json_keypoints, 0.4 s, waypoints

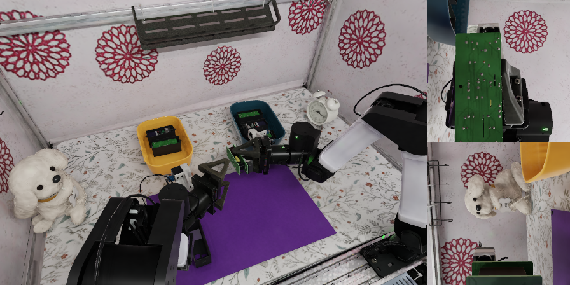R 352 5 128, 38 93 -5, -6 -3 -100, 35. L 288 69 147, 50 -87 -2, 2 -1 100, 84. Camera -80 239 651, 67 -25 -69, -36 -93 0
{"right": {"points": [306.7, -106.5, 134.9, 353.4, 5.5, 155.9, 350.1, 3.6, 101.0]}, "left": {"points": [228.0, 173.4, 149.4, 289.0, 68.9, 199.0, 286.9, 70.0, 95.1]}}

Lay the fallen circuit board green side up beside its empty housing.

{"right": {"points": [303.6, -107.5, 141.1, 346.2, 4.8, 150.0, 346.0, 4.7, 130.0]}, "left": {"points": [226.7, 173.2, 147.7, 286.4, 68.0, 197.5, 283.9, 68.9, 93.3]}}
